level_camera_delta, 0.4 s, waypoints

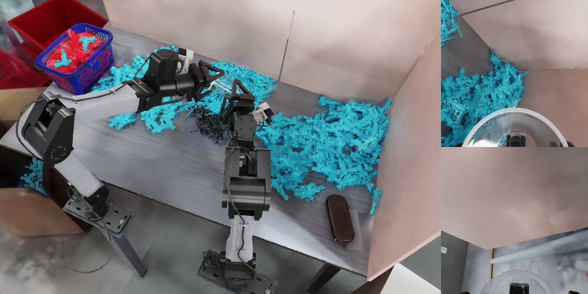R 36 759 717, -15 -17 97, -37 93 10, 71. L -14 737 740, 83 31 46, 39 -92 -8, 67. Camera 1001, 0 83 56, 100 0 0

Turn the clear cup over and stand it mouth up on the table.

R502500488501500499518 L500500500500500500499
